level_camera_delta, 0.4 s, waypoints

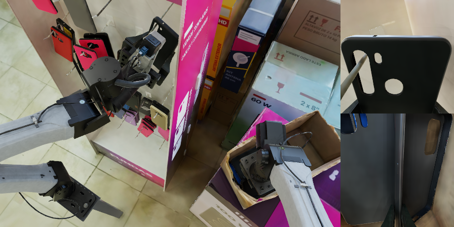R 240 752 159, 5 100 6, 40 4 -91, 10. L -27 482 415, 55 2 83, 78 33 -53, 75. Camera 809, 0 90 44, 100 0 0

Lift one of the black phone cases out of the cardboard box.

R501469515499500499496 L500500500500500500511
